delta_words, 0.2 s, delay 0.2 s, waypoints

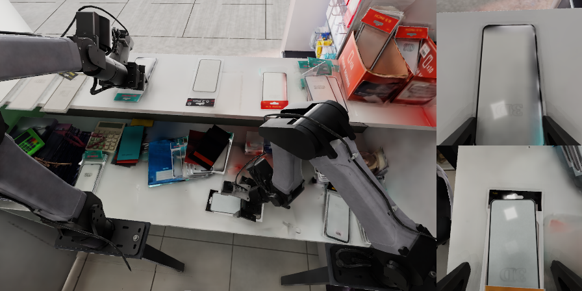R 32 760 254, -59 80 7, 14 2 99, 91. L -274 444 524, 6 79 61, 99 2 -12, 74. Camera 804, -4 84 54, 100 5 0

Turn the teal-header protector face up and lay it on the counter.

R down 4 near 1 tipnear 1 open 1 L right 2 down 1 near 2 tipnear 1 tipright 1 close 5
